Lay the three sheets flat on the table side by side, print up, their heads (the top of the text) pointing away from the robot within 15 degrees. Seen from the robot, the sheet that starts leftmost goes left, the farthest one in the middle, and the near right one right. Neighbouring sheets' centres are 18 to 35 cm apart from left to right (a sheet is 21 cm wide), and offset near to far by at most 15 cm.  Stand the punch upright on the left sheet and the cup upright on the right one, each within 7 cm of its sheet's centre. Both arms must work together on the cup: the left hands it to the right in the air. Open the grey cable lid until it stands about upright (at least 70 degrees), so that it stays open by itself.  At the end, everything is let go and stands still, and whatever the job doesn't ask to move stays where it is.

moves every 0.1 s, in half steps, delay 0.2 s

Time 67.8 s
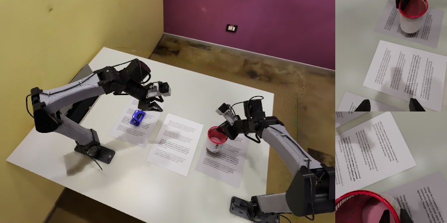C558 R564702351446576536569516571014 L494670365570572500496504400046

R570516459508510497490 L485520494492498511500
R543540466506502497490 L488518496495498509500
R520560474506496497490 L488518496495498509500
R500554488508490497490 L490516499495498507500
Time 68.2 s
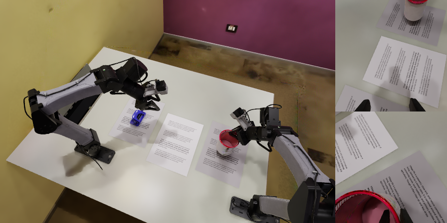C558 R576704347451576542576515563014 L493670364569573499496502400046

R496540497510490497490 L494512499497500506500
R497518506512492498490 L496510501
R497508506510492497490 L500508502
R498504502508492497532 L500506502
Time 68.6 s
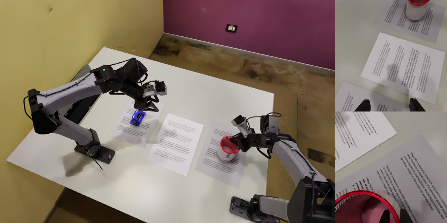C558 R577713344451576542576515563014 L492672364567575498497500400046

R498504498506492497532 L502506500
R497504495506492497525 L502506500
R497506495505494497500 L502504500
R499506494502494498500
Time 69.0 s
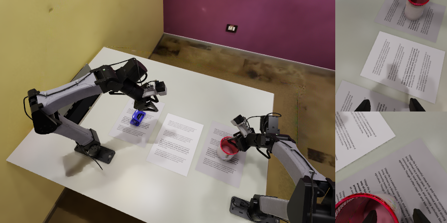C558 R577712345450575543576513564045 L491672364566575498497500400046

R499504496
hold
hold
hold
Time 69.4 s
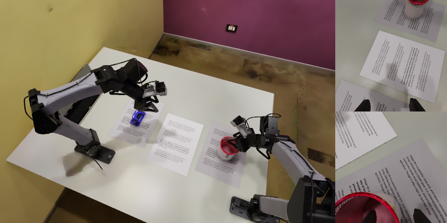C558 R577713345450575543574512566045 L492673364566575498497500400046

R510478489
R519454480
R526432473
R526412471
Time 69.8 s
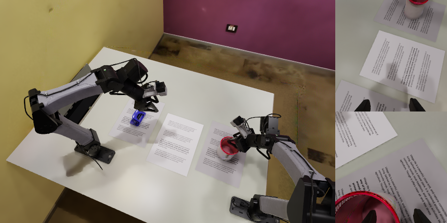C558 R579713344450575542574512566045 L492673364566575498497500400046

R524406471
R519418466
R509440467494498501500
R505448466494496501500
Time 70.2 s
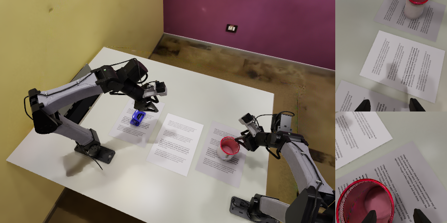C558 R584701342451574546575510565045 L492673364566575498497500400046

R504452468494498501500
R506448475
R503452478
R501456480
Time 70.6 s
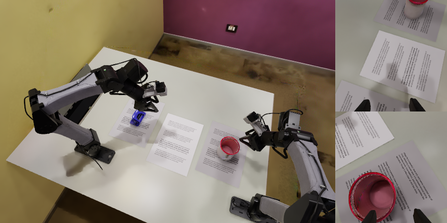C558 R586695340451575544575511565045 L492673364566575498497500400046

R500466484
R498466484
R500466486
R500462486
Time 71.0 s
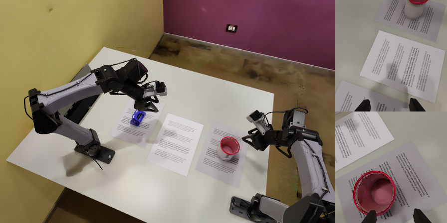C558 R586693339451575543575511566045 L492673364566575498497500400046

R502458488
R500464488
R497470490
R495478489
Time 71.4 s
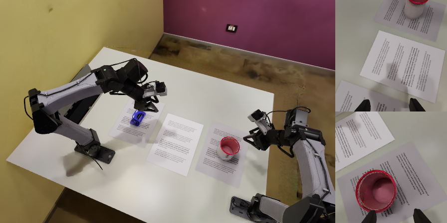C558 R587690338451575544575511566045 L492673364566575498497500400046

R495480489
R497478492
R497478492
R497480494
